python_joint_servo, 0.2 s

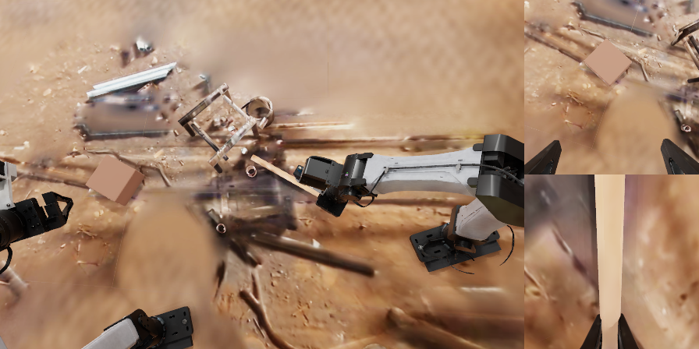R joints 54 98 56 -40 1 13, 186 -143 27, 10 12 -99, 65 -76 -2, 15. L joints 12 76 97 -82 7 12, 281 439 310, 49 -2 -87, -3 -100 0, 94. Camera 3 -18 855, 35 3 -94, -28 -95 -14
right.servo_j([0.948, 1.702, 0.983, -0.694, 0.014, 0.236])
right.gripper.move(0.015)
left.servo_j([0.210, 1.334, 1.694, -1.429, 0.121, 0.201])
left.gripper.move(0.094)

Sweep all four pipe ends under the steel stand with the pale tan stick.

right.servo_j([0.951, 1.703, 0.995, -0.719, 0.045, 0.242])
right.gripper.move(0.000)
